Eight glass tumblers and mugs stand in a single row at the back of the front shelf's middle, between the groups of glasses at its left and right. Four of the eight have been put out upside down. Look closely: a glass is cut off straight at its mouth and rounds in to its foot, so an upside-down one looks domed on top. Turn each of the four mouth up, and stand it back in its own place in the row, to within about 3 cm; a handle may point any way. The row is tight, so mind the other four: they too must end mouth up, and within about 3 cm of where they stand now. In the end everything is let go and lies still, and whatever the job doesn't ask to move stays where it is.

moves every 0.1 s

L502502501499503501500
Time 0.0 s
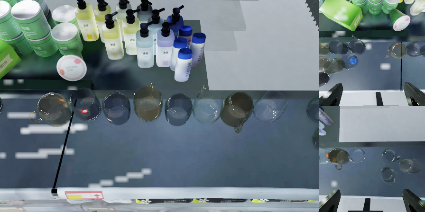C561 R610603323499587548600501500092 L387602321499587550600501501092

L503504502498506502500
L511512506494513504500
L519519509492519505500
L525525513491523507500
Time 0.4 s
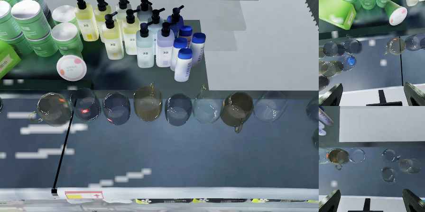C561 R610603323499587548600501500092 L390605322502589545600502491092

L526528514491524507500
L527529515491525508500
L526529516492525508500
L526529516492525508500
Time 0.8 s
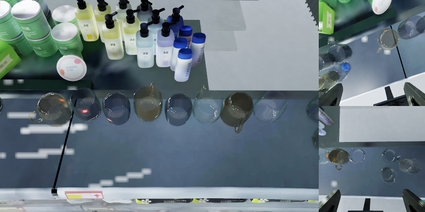C561 R610603323499587548600501500092 L401617327508595531593504462092

L526529516492525508500
L526529517492525508500
L526528517493525508500
L526527518494525508500
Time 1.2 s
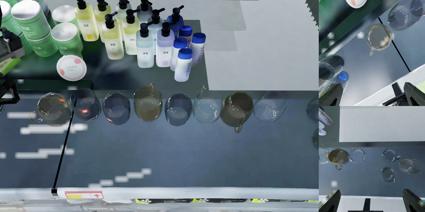C561 R610603323499587548600501500092 L410628331508599515579503439092

L527524519495526508500
L527522521495526507500
L528520523496526506500
L524520520496524506500
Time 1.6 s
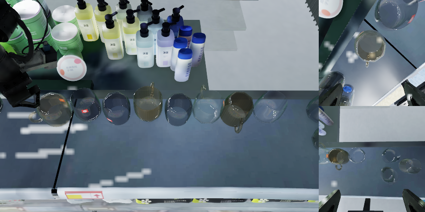C561 R610603323499587548600501500092 L418639336504600503561500421092

L519519516497522505500
L514514514498518504500
L509511512501513502500
L506509510502508501500
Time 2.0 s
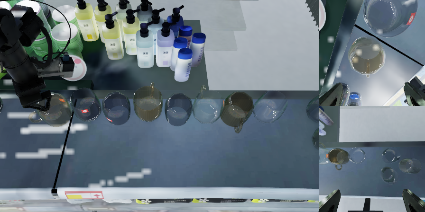C561 R610603323499587548600501500092 L422646338500600497547497412092

L504508507502506501500
L504511504501504501500
L503514502500504501500
L503514501499503501500
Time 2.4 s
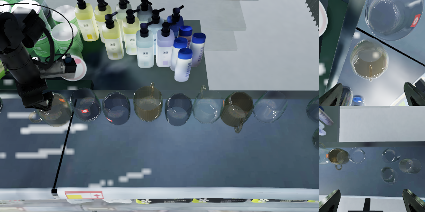C561 R610603323499587548600501500092 L422648339500600498545499411092

L503513501
L503512502
L503511501
L503509501
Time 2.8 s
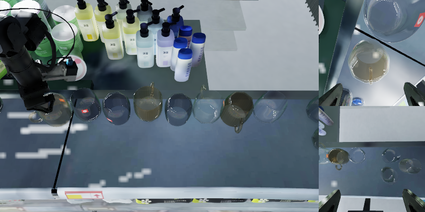C561 R610603323499587548600501500092 L422650339500600498545498410092

L503506501
L503505502
L503504502
L503504502
L503504502
L503504502
L503504502
L502504502
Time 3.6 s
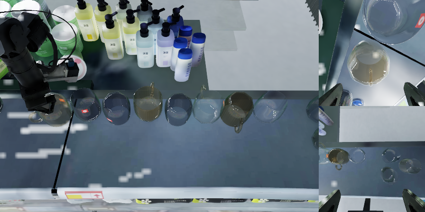C561 R610603323499587548600501500092 L423652339500600498544498410092

L501502501
hold
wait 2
L499503502
L498506503
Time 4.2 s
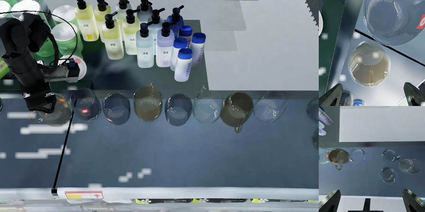C561 R610603323499587548600501500092 L423652340500600498543499410092

L496515504
L494521504
L493520503
L495517501
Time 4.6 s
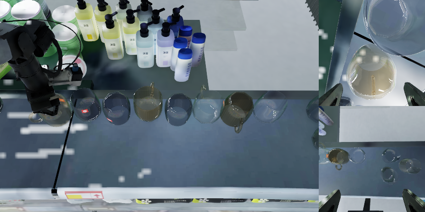C561 R610603323499587548600501500092 L423658341499600498542499409092

L495514501
L494512500
L494511500
L494510500
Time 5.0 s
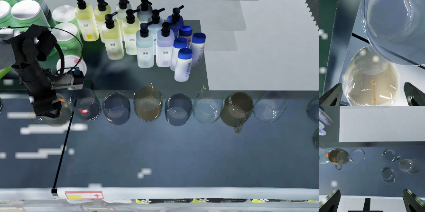C561 R610603323499587548600501500092 L423662341499600498541499409092

L495508501
L494508500
L495509501
L494507500
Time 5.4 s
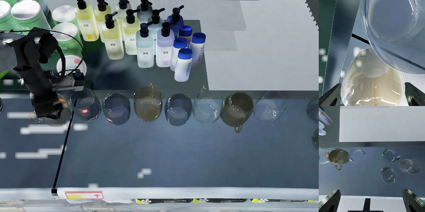C561 R610603323499587548600501500092 L423664341499600499541499409092

L495505499
L495502500
L495502500
L495501500
L495501500
L495501500
L495501500
L495501500
L496501500
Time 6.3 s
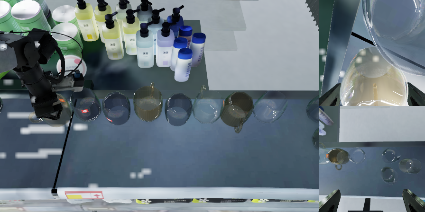C561 R610603323499587548600501500092 L422665341499600498542499409092

L498501500
hold
hold
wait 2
L500500499500500500476
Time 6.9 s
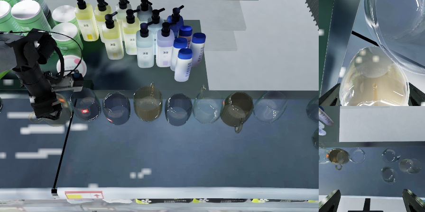C561 R610603323499587548600501500092 L421665341499600498542499409091

L500500499500500500476
L500500499500500500478
L500500500500500500478
L500500500500500500478
L500496500501500500490
L500491500502500499490
R498500500501499501500 L500477500505500498490
R495501500501498503500 L500462500508500498490
R494501501502497504500 L501457502510500497490
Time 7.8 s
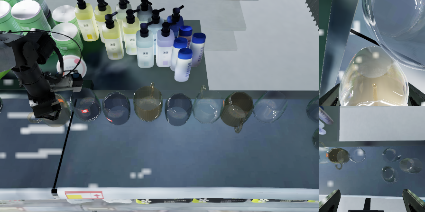C561 R609604323498588547600502501092 L421664340499600498543498409091

R485500502504495507500 L502444505514500496490
R477500503506493509500 L503437507517500495490
R474499502507492509500 L503437508517500495490
R465500502508490512460 L504439504517500495490
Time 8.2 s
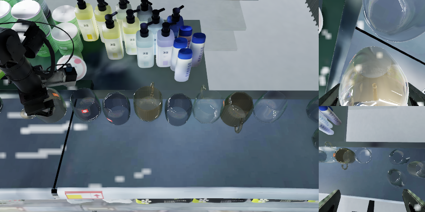C561 R605606324489586550599509506082 L421653339500600505543504410091

R456501502508489514460 L504443499516500496490
R450503502508488517472 L504454486513500496490
R449503501508488518490 L505464475511500497490
R449503501507489518495 L508474464507499495490
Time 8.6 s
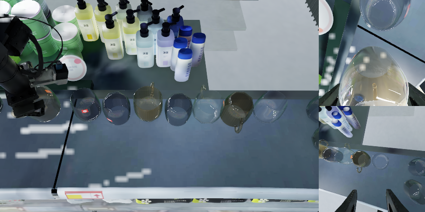C561 R593609325474580554596520518044 L420645334502599511543509410091

R448502500506489518500 L513479461505499493490
R449502499506489519500 L521479465502497486490
R450503498505489519500 L528477467499495479490
R450503497505489519500 L536476475497494474490
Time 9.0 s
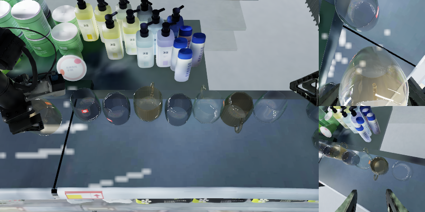C561 R576613327453569555588534533044 L424642322512599510546503411091

R450503497504488519500 L541476481496494472490
R451503496504488518500 L544476487495494471490
R451504495503488518500 L546475490494495470490
R452504494503488518500 L547473492494495469490
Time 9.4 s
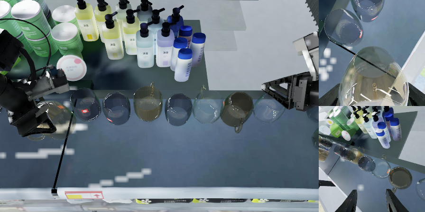C561 R561616328436555553577544547044 L434640319535594505551486415091

R453504494502489518500 L547473491494495468490
R453504493501489518500 L547473490493495468490
R454505493501488517500 L547472488491495469490
R455509495500488516500 L547469487491496468490
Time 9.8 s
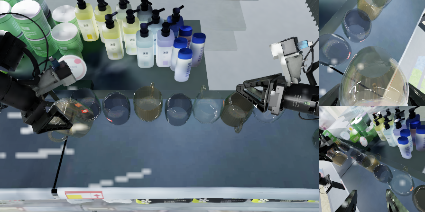C561 R546616328421538549562551560044 L445638320557582504551468420091

R455513496498488515500 L547467487491496468490
R455515495498487515500 L546466485490497468490
R455514495498487515500 L545463483490497467490
R456515495498487514500 L544461481489498467490
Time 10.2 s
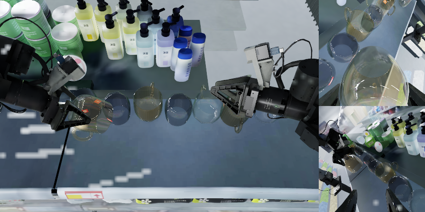C561 R533618329412522541546555570044 L456637321575566505546453425091

R456516495497487513500 L542461479487498468490
R457516496497487512500 L540461477485499469490
R457516496498487512500 L538462476484499470490
R459516496498488511500 L533465476483500473490
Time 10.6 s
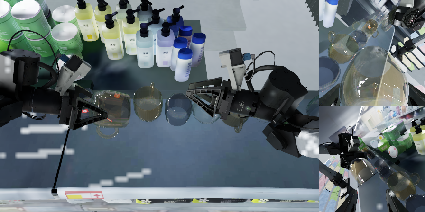C561 R517622329404504528526556579044 L470631321592537509532438428091

R464514496497490509500 L526470477482501477490
R469509498497492508500 L520473479483502482490
R479499500499494506500 L513477482486503488490
R481493501500495505500 L511481485489503489490
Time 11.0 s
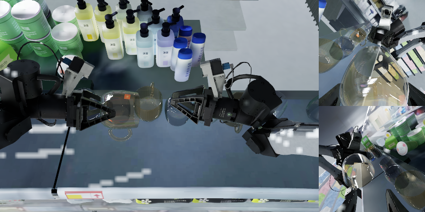C561 R509629327402500522517560578044 L476628319597522508522426436091

R482488501502495506500 L511482488493503488490
R480488501503495506500 L511484489493503489490
R482492501502496505500 L510488489492503492490
R484492501502496505500 L510488490493502492490
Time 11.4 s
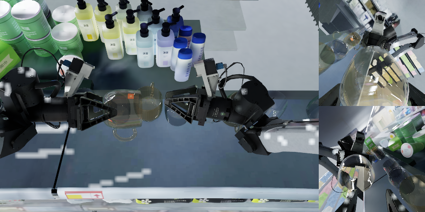C561 R505629327402495519512560579044 L478626318599512508515422439091

R484491501502496505500 L510486491495502492490
R484491502502497504500 L510487493494501488490
R485491501502498503500 L509487495493499485490
R487490501502498502500 L508491496491499489490
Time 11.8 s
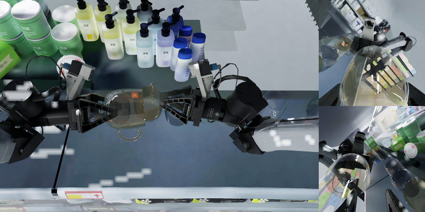C561 R502629327402493516509560580044 L480624316600498507503420440091

R490489501502499502500 L506494497490499494490
R492490503502499502500 L504489499495499496490
R493491503 L504485499499500496490
R494491503 L504485498501500497490
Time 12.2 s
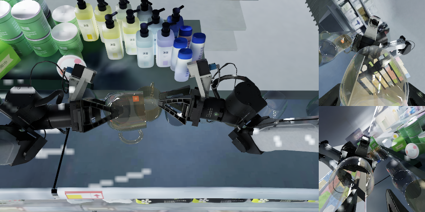C561 R501628326401493516508560580044 L480625316600497508502415447091

R494492503 L504485498502500497490
R494492503 L504485498503500497490
R494492503 L504485498503500497490
R494492503 L504485498503500497490
R494492503 L504485498503500497490
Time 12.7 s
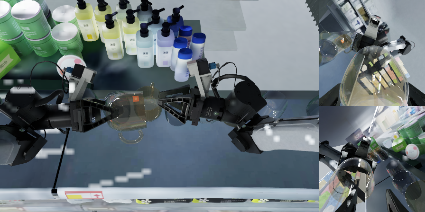C561 R501628327402492516508559580044 L480625316600497508502415447091

R495494502 L504485498503500497490
R497497501 L503486499503500497490
R498499500 L502486500503499497490
L501486501503499497490
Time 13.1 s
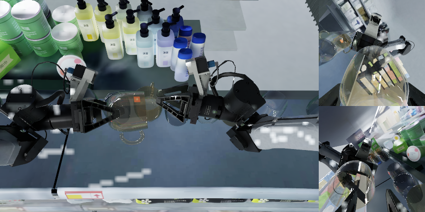C561 R500627327402491515507558581044 L481625316600497508502415448091

L501487500503500497490
L501487500503500497490
L501488500503500498490
L501489500503500498490
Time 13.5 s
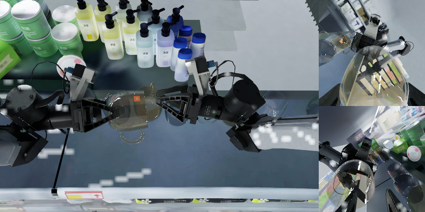C561 R500626327401491515507558581044 L481625316600496508501415448091

L501489500503500498490
L501489500503500498490
L501489500503500498490
L501489500503500498490
L501489500503500498490
L501489500503500498490
L501489500503500498490
L501489500503500498490
L501490501503500498490
L500492501
L500494501
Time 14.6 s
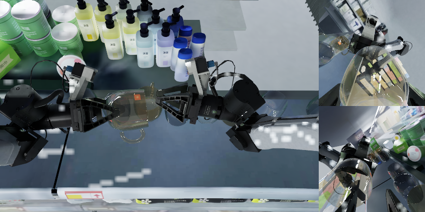C561 R500626327401491515507558581044 L481623316600495508500416446091

L500496501
L500497501
R496500500 L500497501
R493500500 L500497501
R483500499 L500497501
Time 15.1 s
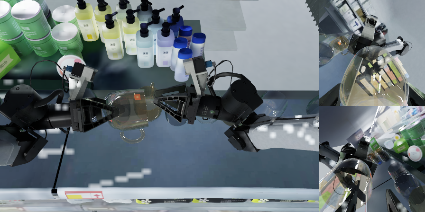C561 R498626327401491514507559581044 L481623316600495508500416446091

R475500499499501500500 L500497501
R469501499 L500497501
R468501500 L500497501
R477501503 L500497501
